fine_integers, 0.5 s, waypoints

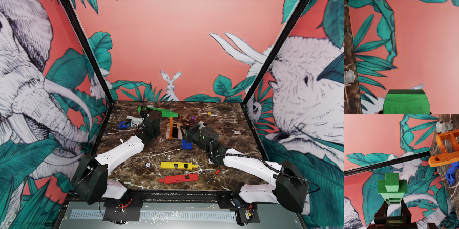R 310 -5 268, 79 59 -14, -22 7 -97, 44. L 391 213 285, 89 43 -14, 21 -12 97, 36. Camera -129 56 874, 64 -1 -77, 1 -100 1
31009,-458,26757,-14762,9223,-5458,4439,39108,21342,28532,12348,15834,15666,3590

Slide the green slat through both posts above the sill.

31273,-1048,28226,-14233,9250,-5750,4352,38947,21678,29067,12001,15973,15586,2208
